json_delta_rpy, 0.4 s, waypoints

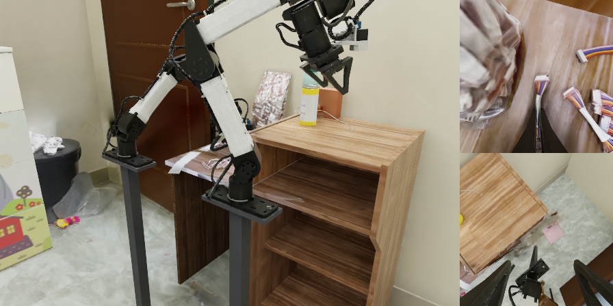R 135 -416 394, 37 -31 -88, -64 -77 0, 94. L 464 102 14, 17 -54 -82, -95 -31 1, 6. Camera -644 -741 523, 73 59 -35, 63 -77 0

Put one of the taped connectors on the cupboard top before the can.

{"right": {"position": {"x": -0.2, "y": 0.2, "z": -0.2}}, "left": {"position": {"x": -4.0, "y": -0.3, "z": 30.3}, "rotation": {"roll": 0.1, "pitch": 0.5, "yaw": -0.3}, "grip": 0.00}}
